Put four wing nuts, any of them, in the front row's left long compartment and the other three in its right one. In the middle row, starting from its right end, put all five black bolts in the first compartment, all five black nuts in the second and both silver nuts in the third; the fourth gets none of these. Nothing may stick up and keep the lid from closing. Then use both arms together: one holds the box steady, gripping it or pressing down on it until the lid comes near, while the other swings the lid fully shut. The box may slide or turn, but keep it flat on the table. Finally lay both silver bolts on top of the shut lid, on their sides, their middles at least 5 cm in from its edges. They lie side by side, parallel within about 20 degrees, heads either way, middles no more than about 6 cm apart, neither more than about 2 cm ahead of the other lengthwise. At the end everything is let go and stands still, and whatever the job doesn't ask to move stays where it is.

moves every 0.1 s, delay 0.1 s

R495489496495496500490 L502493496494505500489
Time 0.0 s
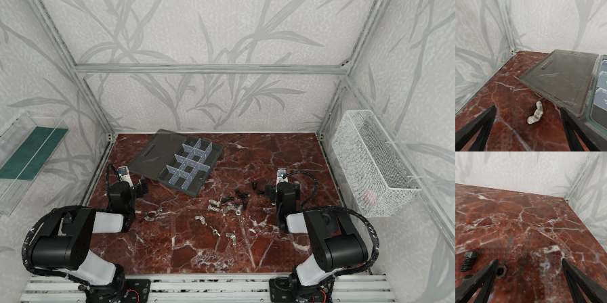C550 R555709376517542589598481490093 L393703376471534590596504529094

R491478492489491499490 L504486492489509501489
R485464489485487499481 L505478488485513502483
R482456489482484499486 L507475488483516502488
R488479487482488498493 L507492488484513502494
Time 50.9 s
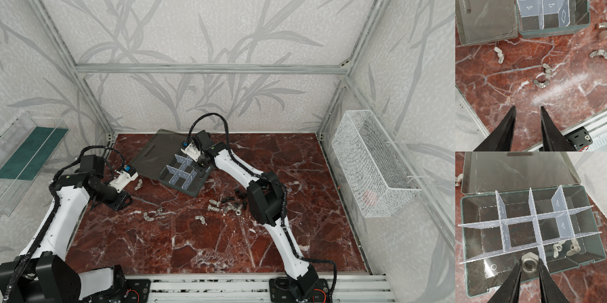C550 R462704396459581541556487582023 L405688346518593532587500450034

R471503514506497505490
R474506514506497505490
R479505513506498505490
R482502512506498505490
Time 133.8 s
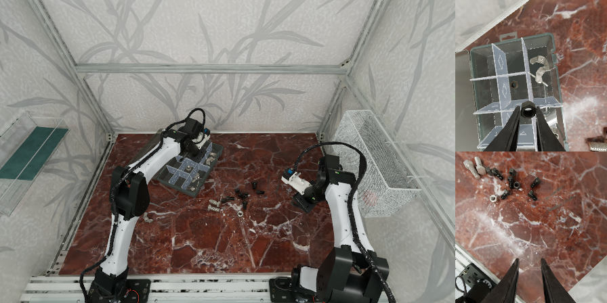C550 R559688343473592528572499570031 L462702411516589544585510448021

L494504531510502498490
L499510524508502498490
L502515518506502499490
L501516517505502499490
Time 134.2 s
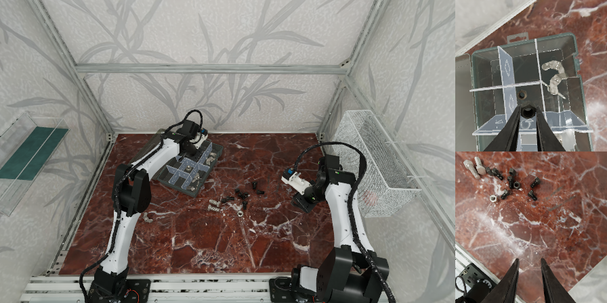C550 R559688343473592528572499570031 L460710416516587546585512448021

L501516515504502499490
L500505513504502499514
L499499510504502499506
L498497508503501499505
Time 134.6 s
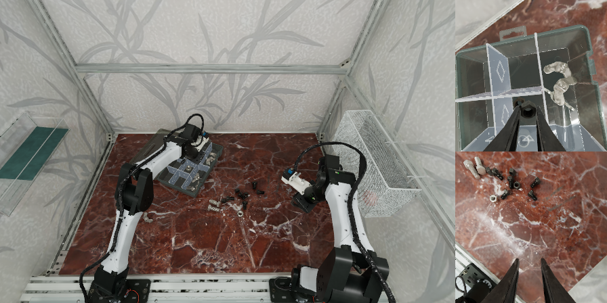C550 R559688343473592528572499570031 L460714418516587548585513449030

L500498506
L499498505
L499498505
L499497505
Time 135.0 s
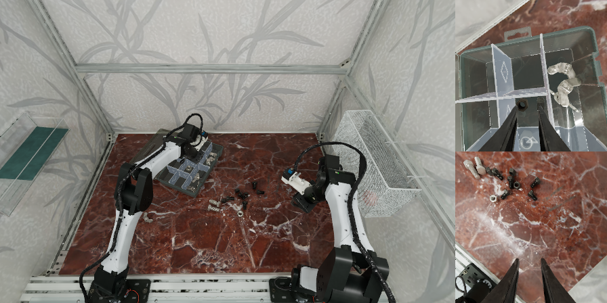C550 R559688343473592528572499570031 L460714419516586548585513449028

L496491491494505502500
L492485477487508505500
L492485478488508505500
L500465490497509502500
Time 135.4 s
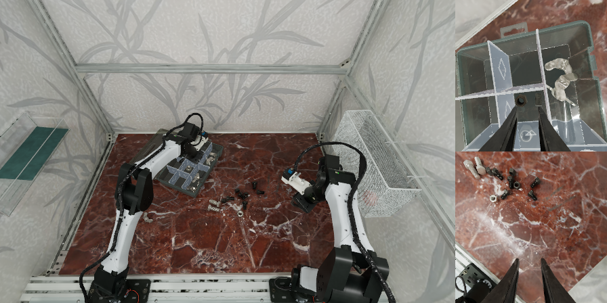C550 R559688343473592528572499570031 L459712415516590541582511445028

L509445504506511498500
L518443497507512497511
L523451486506513498511
L526466468501514500507
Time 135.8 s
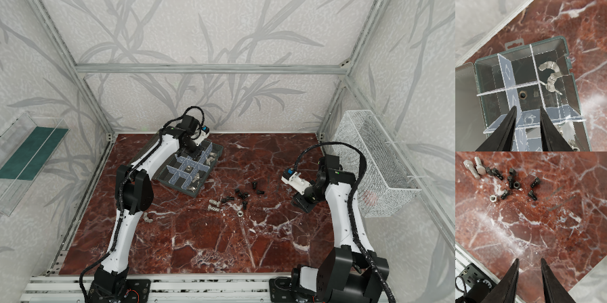C550 R559688343473592528572499570031 L462704415519589541578512439038

L523466470501512499500
L522461470503512498507
L519461470504511498507
L519466464502512499500
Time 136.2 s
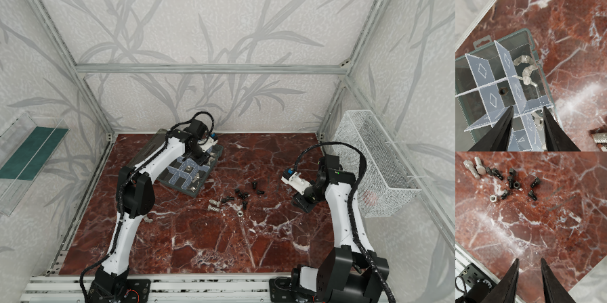C550 R559688343473592528572499570031 L470704403521592533570510430044

L518467473503511498500
L520470471503511498500
L519472468502512498500
L520472463501513498500
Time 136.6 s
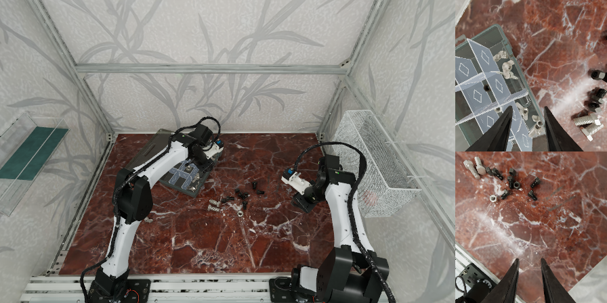C550 R559688343473592528572499570031 L475703393522594528563508423044

L518469472502511497500
L518470470502511497500
L517472467501511498500
L518475461499512499500
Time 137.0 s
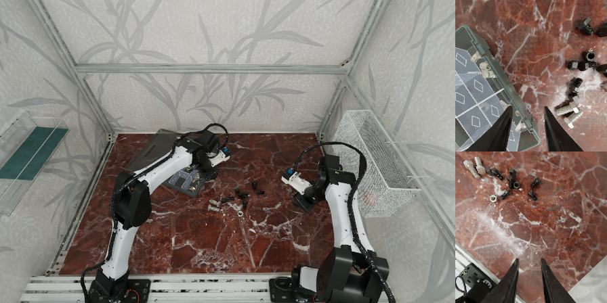C550 R559688343473592528572499570031 L481703382523595523555507417044

L517474468500511498500
L517474468500511498500
L517474466500511498500
L519474462500512498500
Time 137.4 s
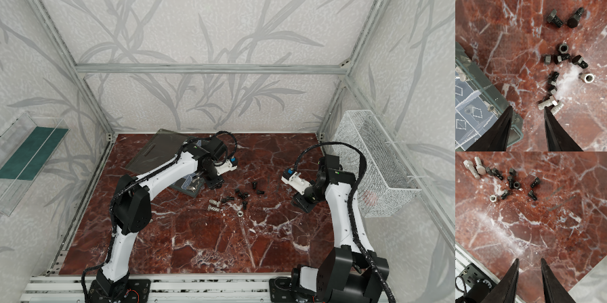C550 R559688343473592528572499570031 L487702372523596517546505411044

L517474467500511497500
L519474468501511496500
L521474469501511496500
L524474466501512495500
